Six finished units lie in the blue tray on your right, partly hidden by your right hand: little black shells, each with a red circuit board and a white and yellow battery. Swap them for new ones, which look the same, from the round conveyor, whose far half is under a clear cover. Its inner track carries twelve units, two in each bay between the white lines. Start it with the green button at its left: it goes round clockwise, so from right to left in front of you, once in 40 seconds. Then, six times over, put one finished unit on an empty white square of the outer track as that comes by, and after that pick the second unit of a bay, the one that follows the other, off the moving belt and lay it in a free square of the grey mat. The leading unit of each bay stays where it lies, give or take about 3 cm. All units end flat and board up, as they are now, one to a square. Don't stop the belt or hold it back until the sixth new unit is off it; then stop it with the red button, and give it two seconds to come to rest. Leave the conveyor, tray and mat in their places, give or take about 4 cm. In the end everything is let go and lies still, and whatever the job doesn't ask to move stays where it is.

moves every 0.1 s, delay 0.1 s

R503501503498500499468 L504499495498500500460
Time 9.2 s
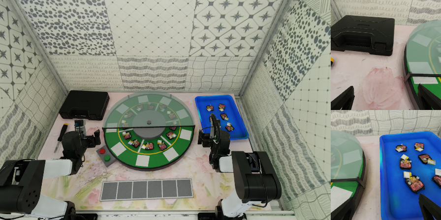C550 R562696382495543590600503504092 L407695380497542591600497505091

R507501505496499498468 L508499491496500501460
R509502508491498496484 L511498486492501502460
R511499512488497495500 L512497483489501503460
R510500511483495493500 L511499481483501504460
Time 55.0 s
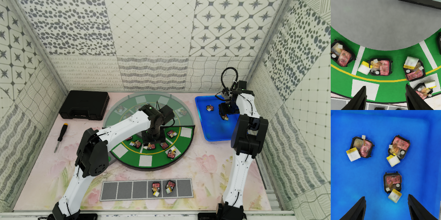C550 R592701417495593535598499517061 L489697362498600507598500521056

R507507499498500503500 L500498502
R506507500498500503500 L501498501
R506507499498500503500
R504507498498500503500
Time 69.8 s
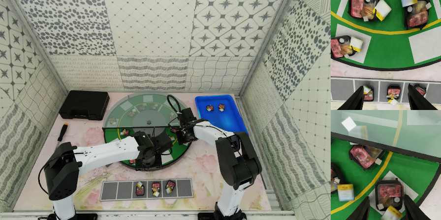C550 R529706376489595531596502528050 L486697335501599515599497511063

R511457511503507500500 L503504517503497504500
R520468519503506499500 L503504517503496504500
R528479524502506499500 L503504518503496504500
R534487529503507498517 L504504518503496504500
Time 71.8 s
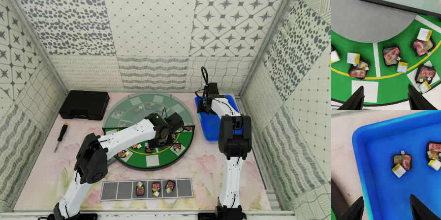C550 R566702421506587549599501486066 L497695360498597526597496522063

R520497526504503499500 L501508511500500505500
R517498516502502499500 L500508509500500505500
R516501510 L498509506499501505500
R513501509 L497509504499501505500
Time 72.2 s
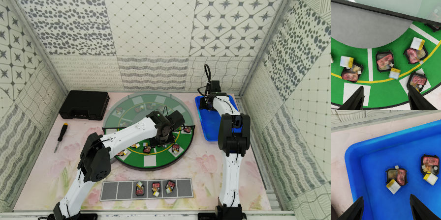C550 R570702428508585552599501483066 L498694363498596526597496523063

R512501511 L498509505499501504500
R511502509 L499509505499501504500
R510502506 L499509505499501504500
R510501507 L500509504499501504500
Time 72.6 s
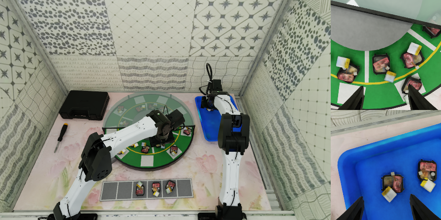C550 R573703431509585552598501482066 L498694364498596526597496523063

R510500507 L500510504499501504500
R510500507 L499510503499501504500
R508500504 L499510503499501504500
R506500502 L498510502499501504500
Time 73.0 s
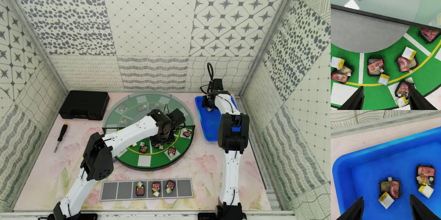C550 R575703433509585552598500482066 L499694365498596526597496522063

R504499501 L498509502499501504500
R503499501 L498509501499501504500
R504498501 L498509501499500504500
R504498501 L498509501499500504500
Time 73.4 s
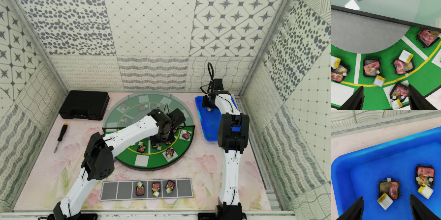C550 R575704433509585551598500482066 L499695366497597526598497522063

R504499501 L498505500
R503500501
L499498500
L500498500
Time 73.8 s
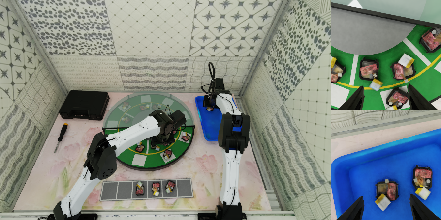C550 R576703434509585552599500483066 L498697366494597525598501522063

hold
hold
hold
hold
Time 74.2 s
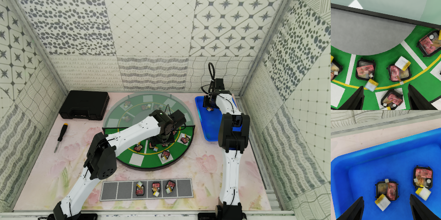C550 R576704434509585551599500483066 L498697366493597525598501522063

hold
hold
hold
hold
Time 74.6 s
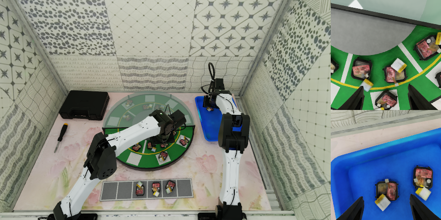C550 R576704434509585551599500483066 L498697366493597525598501522063

hold
hold
hold
R499506500501501500500 L499504499501502499500
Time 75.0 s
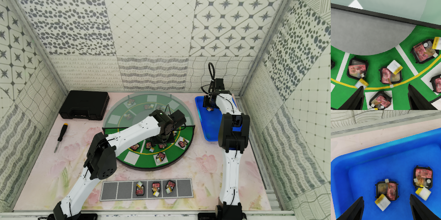C550 R576704434509585551599500483066 L498697366493597525598501522063

R499513499 L498510499
R499519498501502500500 L496513498500504499500
R499523497500503501500 L498508500501504498500
R499519498501503501500 L499503501502505497500
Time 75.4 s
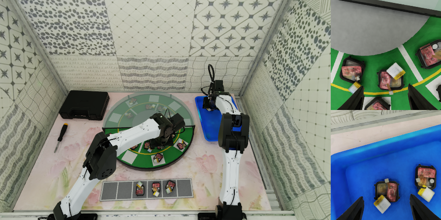C550 R576707433509586551599500483066 L497703364491597524598504520063

R499516500 L499500501503506496500
R499517499 L498501501502506496500
R499517499 L497502501502507496500
R499518499 L497504502502507496500
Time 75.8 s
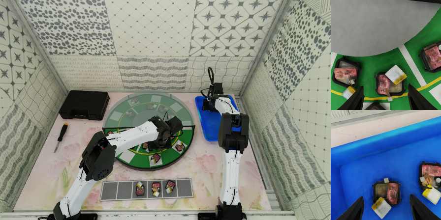C550 R576710433509585552598501482066 L495706363493597524599504515063

R499520498 L496505500501508496500
R499521498 L497505500501508496500
R499521498 L496509499500508497500
R499513498 L495512498500508497500
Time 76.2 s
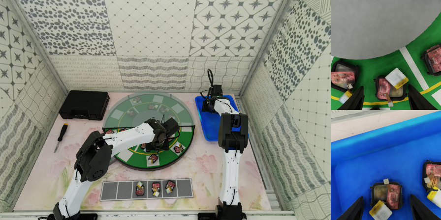C550 R576713433509585552598501481066 L493707363495596526600503508063

R499508498 L494516498499509498500
R499508498499501500460 L493511498498509498500
R499509498499501500460 L493506497498509499500
R498508497499501500477 L492506496497509500461
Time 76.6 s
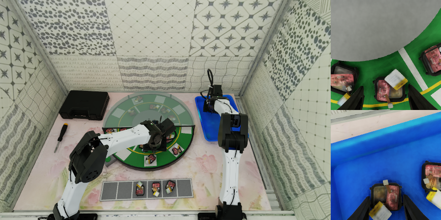C550 R576713433510585553598501481045 L491707363499596528600501501063

R498507497499501500482 L491506495498509500461
R499498497499501500482 L489505495498509500479
R499488497499501500482 L487504494497508500484
R499475497 L488494495497508501484
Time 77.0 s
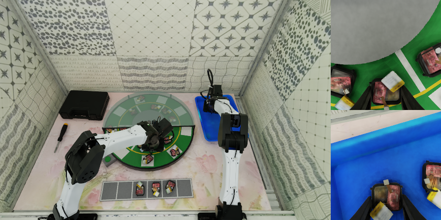C550 R576713433509585552598501481043 L489707363502596529600500493042

R499463498 L489485495497508501484
R499453499 L491472495498507500490
R499448498 L494460495499506498490
R499458496 L498459497500504497490
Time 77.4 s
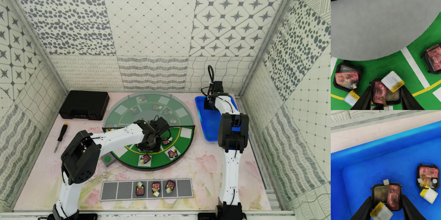C550 R576707434509586551598500481043 L485705362500597526599503487042

R499468495 L501465499500503497490
R498478494 L501476498499502498490
R498479496 L499483497
R499477499503501500490 L500485497
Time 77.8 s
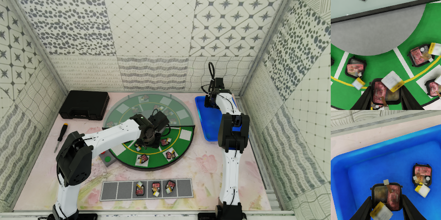C550 R576703433509587549598500481043 L485696362502596527599502485042

R499476500504501500490 L501485498499501498490
R499477500504501500490 L502484499499501497490
R499480501504501500490 L502485499499501497490
R500490501 L502488499499501497490
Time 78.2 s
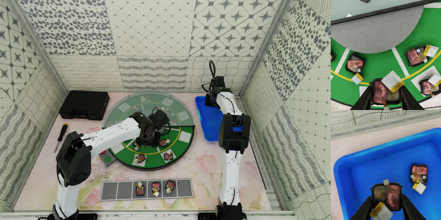C550 R576699433509586551598501481043 L485693362501597526599503485042

L502491499500501497490
R501509499 L502493499500501497490
R501509499 L502493499500501497490
R501509499 L502493499500501497490
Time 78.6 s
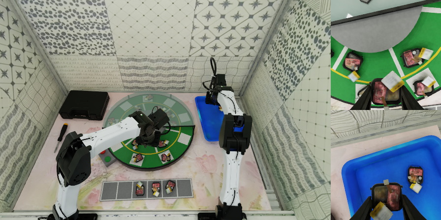C550 R576695433509584553598501480043 L485692361501597525599503485042

R501509499 L501494500
R501509499 L501496500
R500509499
R500508499
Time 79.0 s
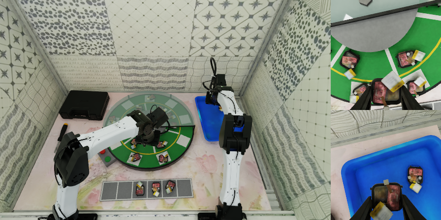C550 R576695433510584553598501480043 L485690361504597525599500484042

R500507500
R500506500
R500505501
R500505501
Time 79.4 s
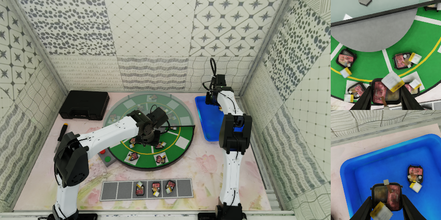C550 R576696432510585552598501480043 L485690361504597525599500484042

R500505501
R500502501
hold
R500497501
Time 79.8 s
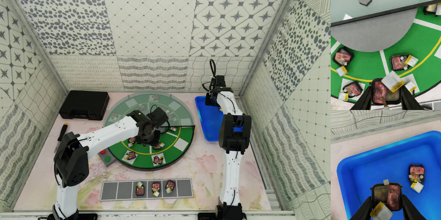C550 R576698432510585551598501480043 L485690361504597525599500484042

R500497501
R500497501
R500497501
R500498501
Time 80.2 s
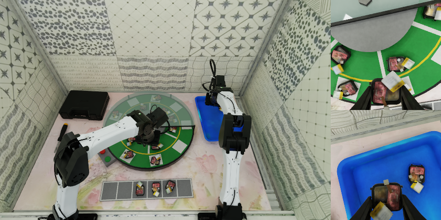C550 R576698432510585551598501480043 L485690361504597525599500484042

R500498500
R500498500
R500498500
hold
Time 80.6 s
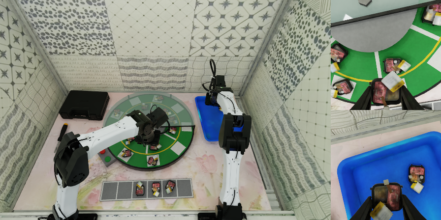C550 R576698432510585551598501480043 L485690361504597525599500484042

R500498500
hold
hold
hold
